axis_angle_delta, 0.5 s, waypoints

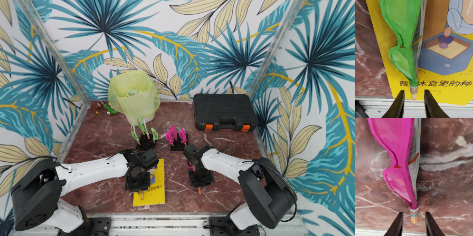R 160 -179 22, -20 -2 -98, 16 -99 -1, 30. L 139 91 42, -19 -4 -98, 11 -99 1, 30. Camera -33 -62 793, 62 -2 -79, -1 -100 1

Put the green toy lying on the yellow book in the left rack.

right position: -0.1 0.1 -1.1; rotation: -0.42 0.79 0.44 1.0; gripper: 3.1
left position: -0.1 0.0 -1.2; rotation: 0.67 0.73 0.08 1.2; gripper: 3.1
